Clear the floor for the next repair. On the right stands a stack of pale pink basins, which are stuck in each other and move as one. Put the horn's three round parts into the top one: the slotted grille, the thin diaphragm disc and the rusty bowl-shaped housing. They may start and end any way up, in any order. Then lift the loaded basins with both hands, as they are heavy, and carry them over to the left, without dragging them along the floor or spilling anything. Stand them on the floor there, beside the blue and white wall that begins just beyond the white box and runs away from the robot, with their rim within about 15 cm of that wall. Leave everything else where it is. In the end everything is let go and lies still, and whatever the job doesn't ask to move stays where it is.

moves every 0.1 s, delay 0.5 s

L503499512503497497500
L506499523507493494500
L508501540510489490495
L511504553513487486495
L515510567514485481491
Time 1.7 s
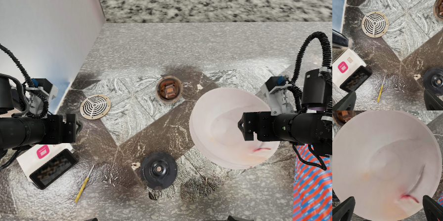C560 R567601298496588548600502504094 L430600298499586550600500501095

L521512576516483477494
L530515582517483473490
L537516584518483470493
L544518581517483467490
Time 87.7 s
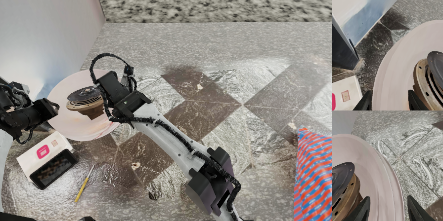C560 R461627343474567570594533503052 L394626328491572568586472542051

R508509503500501494500 L502497505503502500500
R508509503500501494500 L502497505503502500500
R508509503500501494500 L502497505503502500500
R507508503500501494500 L502497504502502500500
R507508503500501494500 L502497504502502500500
R507508503500501495500 L503497504502502500500
R506508502500501495500 L503497504502502500500
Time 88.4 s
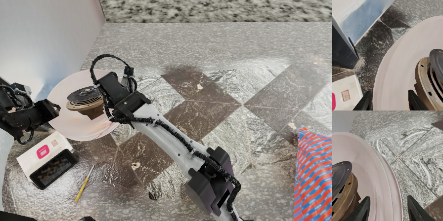C560 R461627343475567570595532503052 L395627328491573568587472541051

R506508502500501495500 L503497504502502500500
R506507502500501495500 L502497504
R505507502500501496500 L502497503
R505507502500501496500 L502498503
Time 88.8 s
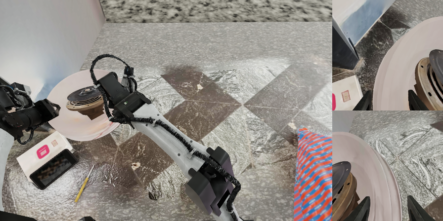C560 R462627343476567570595531503052 L394627328491573568587472541051

R505507502499501496500 L503498503
R505506502500501496500 L503498503
R505506502500501496500 L503498503
R505506502500501496500 L503498502
R505506502500501496500 L503498503
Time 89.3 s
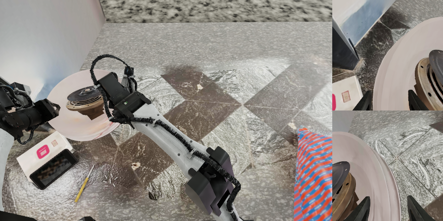C560 R462628343476567570595530503052 L394627328491572568587472541051

R505506502500501496500 L503498502
R504506502499501496500 L503498502
R503506501499500497500 L503498502
R502506501 L503498503
R501503502 L503498503
R501503502 L502498502
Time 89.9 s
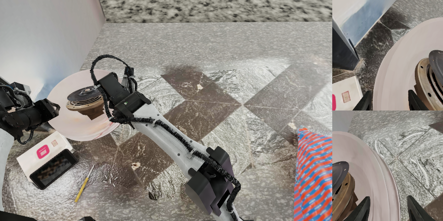C560 R462628343477567571595530503052 L394627328491572568587472541051

R501503502 L502498502
R501503502 L502498502
R501503502 L503498502
R501503502 L503498502
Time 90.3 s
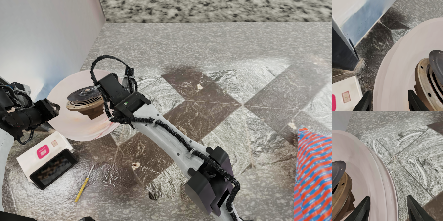C560 R463629343479568571596528503052 L394627328491572569587472541051

R501503502 L503499502
R501503501 L502499502
R500503501 L502499502
R500503501 L502499501
R508483491498501498500 L509481491500502498500
R516463481497501497500 L515462481499503497500
R519448475498501497500 L517447473499503497500
R519439472 L516434469
R522443464 L522436460501499500500
R527447457 L530444453499497499500
R530448457503501506500 L537466449497497498500
R529447462506502510500 L537481449495496497500
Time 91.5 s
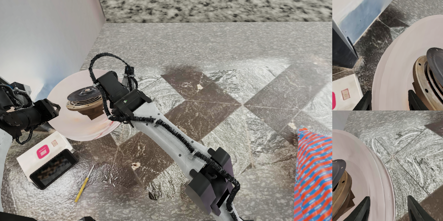C560 R465625341480570569597525502052 L396625327493574567587472540051

R525457469505502510500 L531490457496497498500
R519467476504501509500 L527497465496497497500
R507485488503502506500 L511502483498498498500
R498499497502502504500 L499503498500499499500
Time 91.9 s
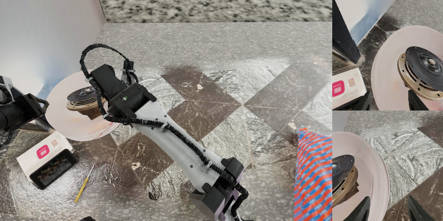C560 R469614333482571568598522503052 L400607318492572569588472539051

R494498500502502505500 L496503501
R494494500502502506500 L498501502
R494492501503502506500
R494492501503502506500
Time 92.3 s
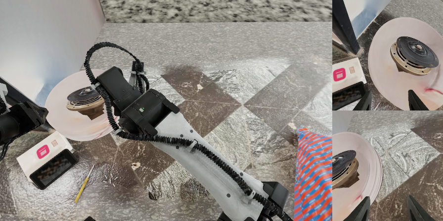C560 R477606323481570569597523503052 L407602308492571570588473539051

R494492500503502506500
R494492500502502506500
R495492500502502506500
R495492500502502506500
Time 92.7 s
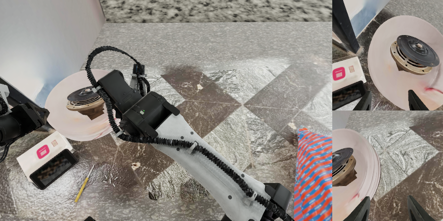C560 R478607322482571568598522503052 L407602308492572569588473539051

R495492500502502506500
R495492500502502506500
R495492500502502506500
R496493500502501505500
R497494500502501504500
R499495500
R500494499
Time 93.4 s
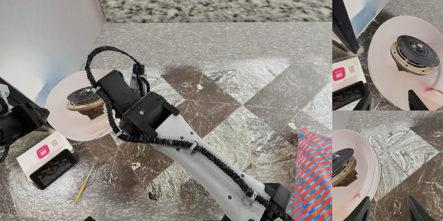C560 R477607322482570569597522503052 L407603308492572569588473539051

R501494499
R501495499
R501495499
R501494499
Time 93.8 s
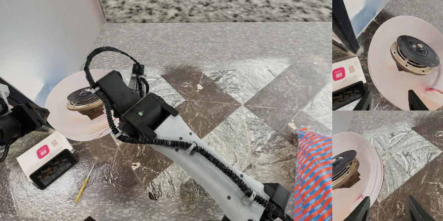C560 R476607323480569569597525502052 L407603309492572569588472539051

R501494499
R501494499
R501494499
R502494499
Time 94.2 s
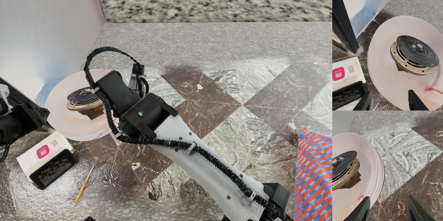C560 R476607323480569570597526502052 L407603309492572569588472539051

R502494499
R501494499
R501494499
R501494499
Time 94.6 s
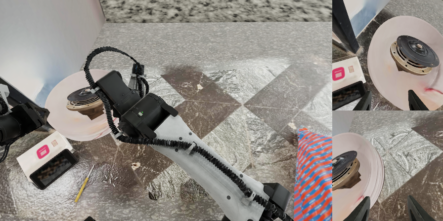C560 R476607323480569570597526502052 L407603309492572569588472539051

R501494499
R501494499
R501494499
R501495499
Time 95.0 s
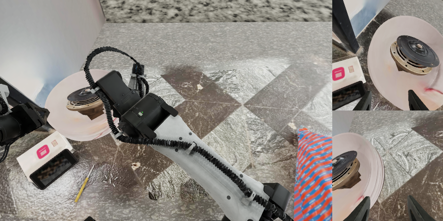C560 R476607323480569570597526502052 L407603309492572569588472539051

R501495499
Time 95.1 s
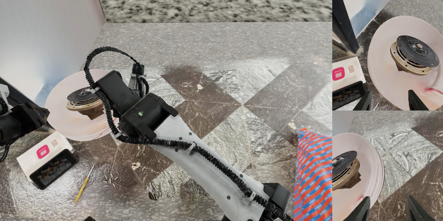C560 R476607323480569570597526502052 L407603309492572569588472539051

done
